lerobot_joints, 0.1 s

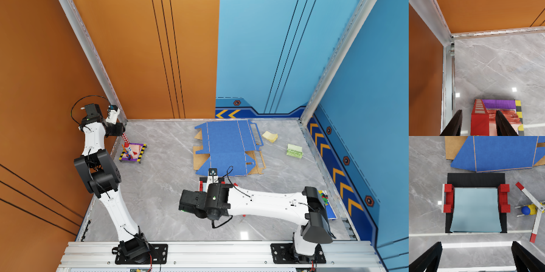R joints 78 103 94 -73 31 78, 159 27 163, 53 -2 -85, -3 -100 1, 86. L joints 25 126 117 -45 20 25, 535 498 153, 64 -7 -77, -11 -99 0, 40. Camera -135 49 875, 65 1 -76, 0 -100 -1
{"right_j1.pos": 78.0, "right_j2.pos": 103.3, "right_j3.pos": 93.8, "right_j4.pos": -73.4, "right_j5.pos": 30.9, "right_j6.pos": 77.8, "right_grip.pos": 92, "left_j1.pos": 25.1, "left_j2.pos": 126.4, "left_j3.pos": 117.4, "left_j4.pos": -45.3, "left_j5.pos": 19.7, "left_j6.pos": 25.2, "left_grip.pos": 42}

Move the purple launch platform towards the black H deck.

{"right_j1.pos": 77.9, "right_j2.pos": 103.1, "right_j3.pos": 94.0, "right_j4.pos": -73.5, "right_j5.pos": 30.9, "right_j6.pos": 77.4, "right_grip.pos": 93, "left_j1.pos": 25.1, "left_j2.pos": 126.4, "left_j3.pos": 117.4, "left_j4.pos": -45.3, "left_j5.pos": 19.7, "left_j6.pos": 25.2, "left_grip.pos": 23}
